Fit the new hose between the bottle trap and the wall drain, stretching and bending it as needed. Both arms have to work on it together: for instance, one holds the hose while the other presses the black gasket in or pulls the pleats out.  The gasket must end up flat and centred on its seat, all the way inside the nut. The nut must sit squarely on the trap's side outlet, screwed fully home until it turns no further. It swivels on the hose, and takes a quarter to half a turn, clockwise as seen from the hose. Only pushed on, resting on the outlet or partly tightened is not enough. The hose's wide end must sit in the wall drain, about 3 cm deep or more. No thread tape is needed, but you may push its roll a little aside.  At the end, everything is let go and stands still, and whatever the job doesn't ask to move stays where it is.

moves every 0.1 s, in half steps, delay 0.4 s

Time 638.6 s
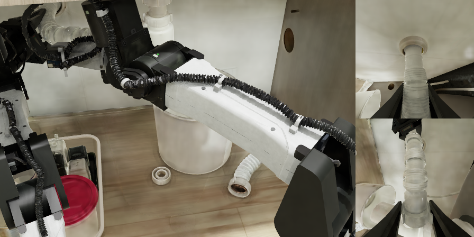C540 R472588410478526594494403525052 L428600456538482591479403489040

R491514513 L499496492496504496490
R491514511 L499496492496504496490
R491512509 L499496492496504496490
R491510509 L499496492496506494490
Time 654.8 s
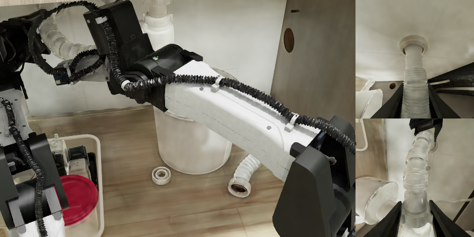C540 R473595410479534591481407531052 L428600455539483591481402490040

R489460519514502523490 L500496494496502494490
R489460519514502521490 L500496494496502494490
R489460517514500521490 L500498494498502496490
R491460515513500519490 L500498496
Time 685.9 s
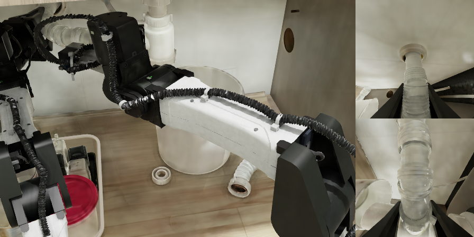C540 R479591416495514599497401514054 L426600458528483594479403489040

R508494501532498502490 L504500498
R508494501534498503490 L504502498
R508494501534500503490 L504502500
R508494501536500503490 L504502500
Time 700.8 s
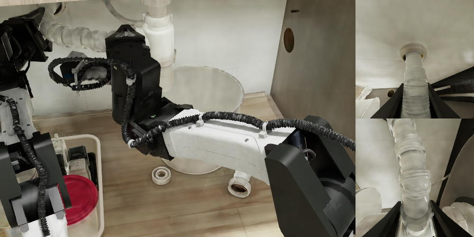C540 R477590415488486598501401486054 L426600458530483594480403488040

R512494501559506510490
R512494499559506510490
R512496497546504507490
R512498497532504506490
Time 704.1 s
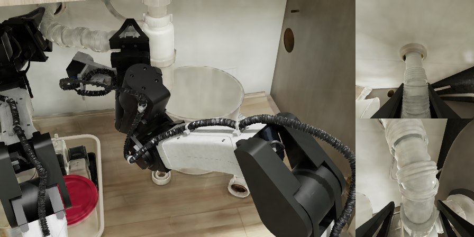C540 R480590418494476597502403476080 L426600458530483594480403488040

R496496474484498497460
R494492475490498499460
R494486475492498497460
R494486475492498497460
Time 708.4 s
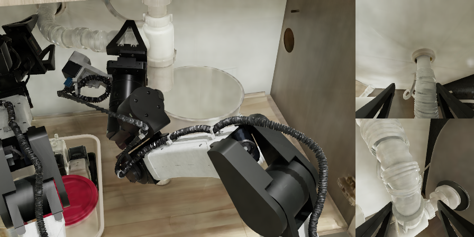C540 R480588411502458591505409458082 L424611452522492597473404498078

R493564514481502485500 L516326469548494528500
R487566517485500483500 L516342473544496527500
R487558515487498483500 L518350473540498525500
R487556513489498485500 L520352473540498525500
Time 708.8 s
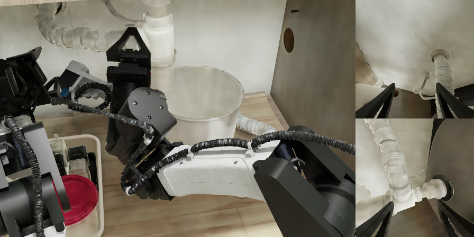C540 R483585400502468595506405468082 L426620443516501599469405506078

R487548511491498487500 L520358475538500523500
R501540490485498489500 L522378449535494519500
R510534477479498490500 L521416435525492514500
R527530458473498492500 L518456421515488509500
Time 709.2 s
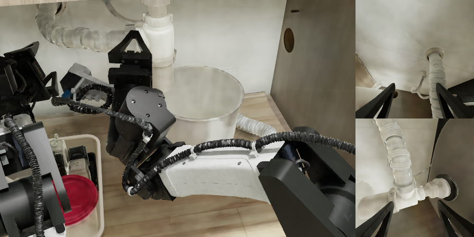C540 R483589401501473596502404473082 L425615442515498599473404502078

R539504441472498498500 L514478419510486505500
R545492439474500504500 L506492424506486502500
R547502441470502502500 L502492422506484502500
R546522443466504497500 L502486418508482505500
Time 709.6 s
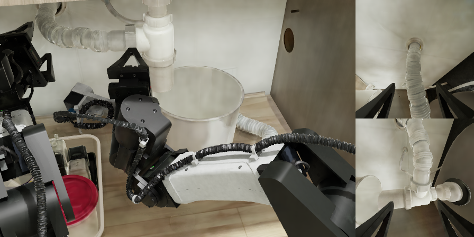C540 R483599400498484599493402484082 L429600433512487598480403489078

R544534447465504491500 L504486422508484505500
R533530462475504492500 L504484420508484505500
R524518480484506495500 L504486422506484502500
R515506491494506500500 L502494426504484502500
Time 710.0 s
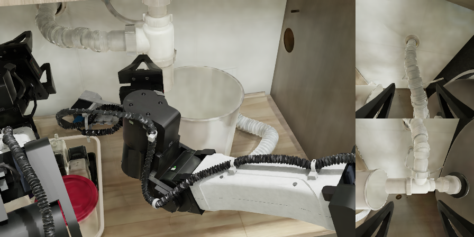C540 R489597390496497600496400497082 L431601419505487599481402488078

R511494493 L500496452504488502500
R509484493502504504500 L497500462504490500500
R508480495504504504500 L496510468500492500500
R506480494504502504500 L499512466500492498500
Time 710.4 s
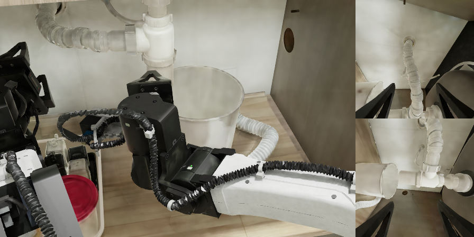C540 R492602386497509600490401509082 L433598406497485599484402485078

R506478496504502506500 L498504470500494500500
R504480496504502506500 L500504476500494500500
R502484498 L497510482
R500488500 L497518486
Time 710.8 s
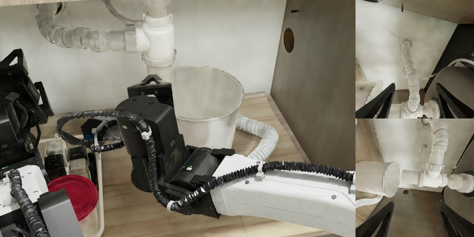C540 R493603386498510600490401509082 L433597399493484599485403484078

R498490502 L495520486496496496500
R498490502 L495518486496496496500
R498492502 L497518488496496496500
R498494502 L496518496
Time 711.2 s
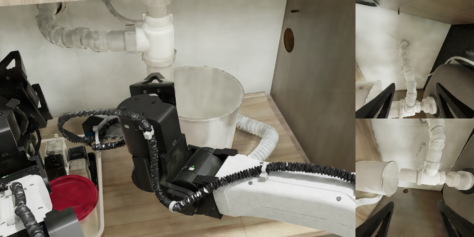C540 R493602385499509600492401509082 L434595395491482598487403481078

L494520502494498496500
L494524504494498496500
L496524504494500496500
L496524506494500496500
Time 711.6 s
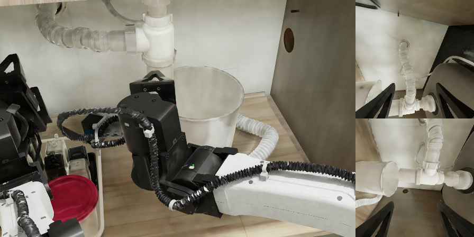C540 R493600385499508600493401508082 L434594392489481598487403480078

L496520506494500498500
L496516506
L496516504
L498514504
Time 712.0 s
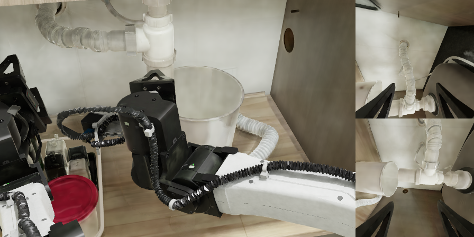C540 R493600385499508600493401508082 L434595392489482598487403481078

L498512504
L500508504
L500508504
L500506504
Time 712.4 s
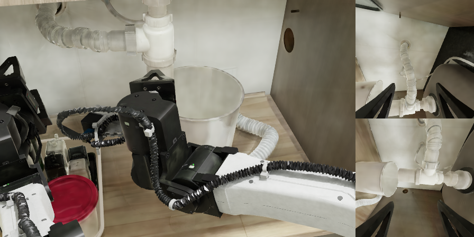C540 R493600385499508600493401508082 L434596392488483598487403481078

L500506504
L500504504
hold
hold
hold
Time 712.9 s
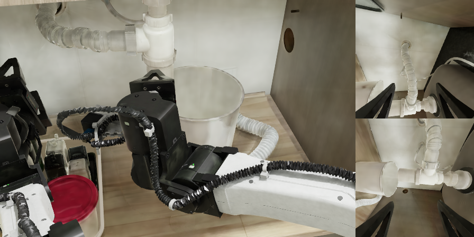C540 R493600385499508600493401508082 L434597393488484598486403482078

hold
hold
hold
hold
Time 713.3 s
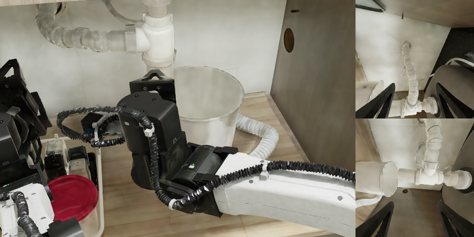C540 R493600385499508600493401508082 L433597393488484598486402483078

hold
hold
hold
hold
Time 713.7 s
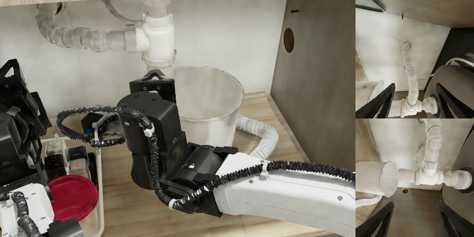C540 R493600385499508600493401508082 L433597393488484598486402483078

hold
hold
hold
hold
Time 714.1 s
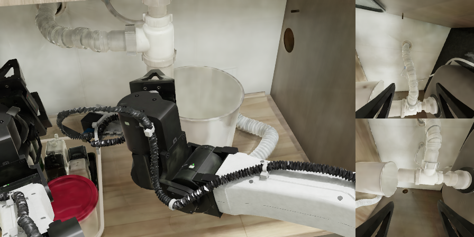C540 R493600385499508600493401508082 L433597393488484598486402483078

done
